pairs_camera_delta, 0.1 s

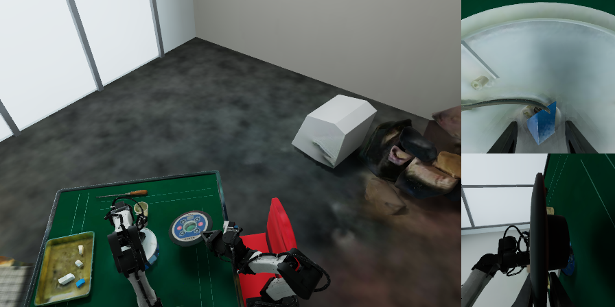R -112 339 1313, -76 -26 60, 18 79 58, 17. L -420 411 1395, 1 71 71, 95 21 -22, 49. Camera 1328, 0 -71 -71

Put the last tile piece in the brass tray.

R: grip=-17 | L: position x=+0 y=+1 z=-2 rotation rx=-0.8 ry=-0.3 rz=-0.4 grip=+1
